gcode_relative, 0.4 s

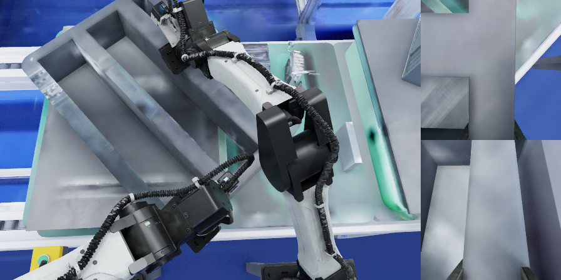R 549 63 92, 54 45 -72, 65 -76 1, 44. L 146 -4 83, 27 -31 -91, -76 -65 0, 30. Camera 62 0 713, 36 -4 -93, -4 -100 2

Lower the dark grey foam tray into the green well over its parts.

T1 G91 G1 X-0.2 Y-0.4 Z26.9 A0.9 B-0.9 C-0.2 S0.0
T2 G91 G1 X0.1 Y0.1 Z21.3 A1.1 B-0.6 C0.1 S0.0
